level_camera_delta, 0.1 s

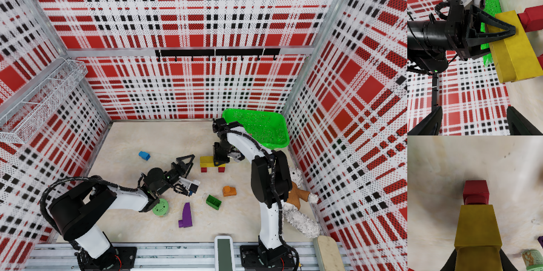R 57 719 430, -22 97 -1, -2 -1 -100, 30. L -62 651 390, 71 4 71, -15 98 9, 73. Camera 805, -1 77 64, 100 1 0

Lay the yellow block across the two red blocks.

R500504500500500500470 L500500500500500500501
